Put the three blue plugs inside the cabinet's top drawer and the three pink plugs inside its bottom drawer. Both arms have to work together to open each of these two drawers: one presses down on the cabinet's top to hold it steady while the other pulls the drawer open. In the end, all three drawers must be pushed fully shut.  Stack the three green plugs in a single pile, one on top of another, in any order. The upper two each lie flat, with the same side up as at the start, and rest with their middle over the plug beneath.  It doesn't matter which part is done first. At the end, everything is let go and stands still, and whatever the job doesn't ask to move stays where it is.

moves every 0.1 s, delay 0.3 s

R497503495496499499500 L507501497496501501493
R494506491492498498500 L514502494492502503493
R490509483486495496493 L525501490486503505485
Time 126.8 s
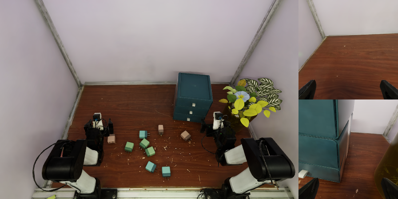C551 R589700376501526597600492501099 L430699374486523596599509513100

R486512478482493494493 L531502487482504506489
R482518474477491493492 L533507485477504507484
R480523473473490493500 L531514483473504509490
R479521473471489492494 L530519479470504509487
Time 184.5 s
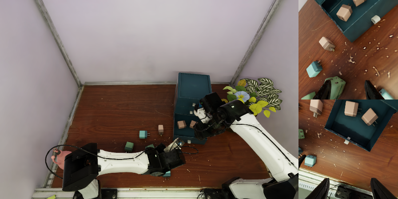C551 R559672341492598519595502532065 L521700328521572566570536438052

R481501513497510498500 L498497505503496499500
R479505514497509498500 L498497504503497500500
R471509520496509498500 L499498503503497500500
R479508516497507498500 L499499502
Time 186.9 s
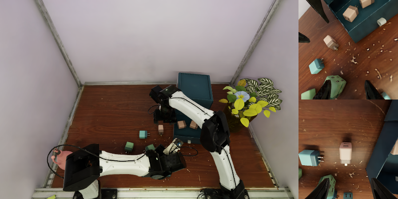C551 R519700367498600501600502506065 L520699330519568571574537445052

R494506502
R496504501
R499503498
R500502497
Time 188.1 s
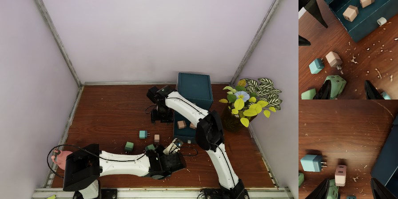C551 R516703368499600499600501505065 L520699330518568571574537444052

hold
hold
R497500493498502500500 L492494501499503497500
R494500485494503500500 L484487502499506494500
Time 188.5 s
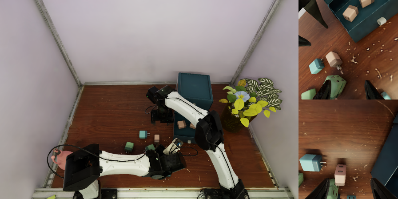C551 R517703368499600499600501505065 L520699330518569570574537444052

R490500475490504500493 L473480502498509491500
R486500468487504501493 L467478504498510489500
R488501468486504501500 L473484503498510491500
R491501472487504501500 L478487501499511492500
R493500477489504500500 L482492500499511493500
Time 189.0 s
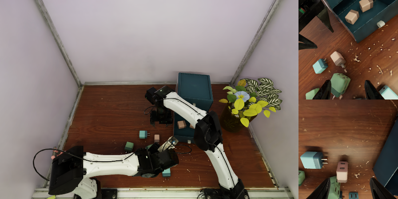C551 R514703364500600494600500502058 L512691330529567568574530440052

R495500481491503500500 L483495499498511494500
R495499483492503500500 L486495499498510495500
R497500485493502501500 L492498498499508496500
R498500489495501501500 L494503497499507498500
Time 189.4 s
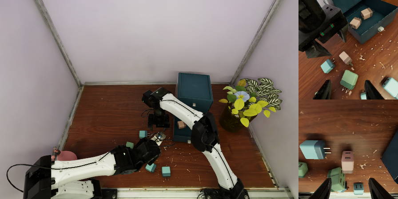C551 R512703358500599485600500499058 L504685332540564565572522434052

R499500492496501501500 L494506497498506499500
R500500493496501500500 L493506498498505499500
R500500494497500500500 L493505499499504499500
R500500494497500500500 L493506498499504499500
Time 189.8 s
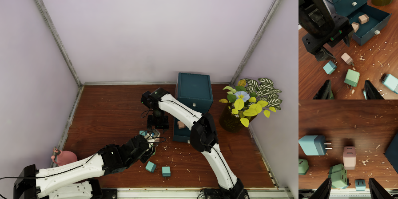C551 R511703355500598482600500498058 L501681332547562563569518430052

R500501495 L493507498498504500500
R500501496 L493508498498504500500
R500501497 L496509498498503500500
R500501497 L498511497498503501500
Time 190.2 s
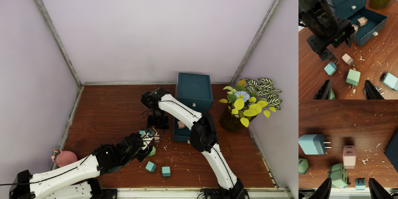C551 R511703355500598481600500497058 L499679332551560562568516428052

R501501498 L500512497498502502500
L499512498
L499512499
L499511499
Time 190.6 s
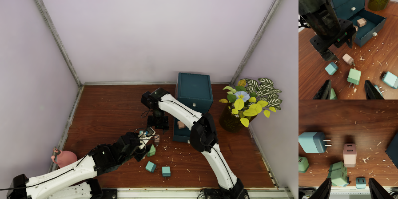C551 R511703354499598480600500497058 L498678332553559561566516427052

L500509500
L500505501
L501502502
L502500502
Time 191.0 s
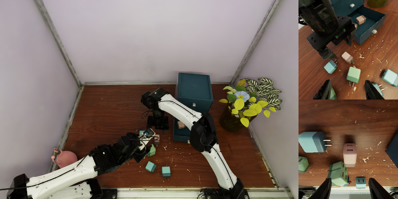C551 R511703354499598479600500497058 L498680331552561559566516426052

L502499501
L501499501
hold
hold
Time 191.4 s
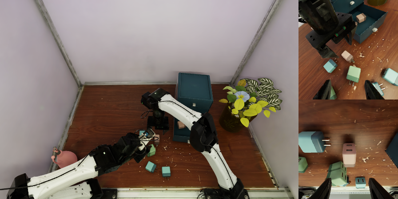C551 R511703354500598479600500497058 L498681331552562559566516426052

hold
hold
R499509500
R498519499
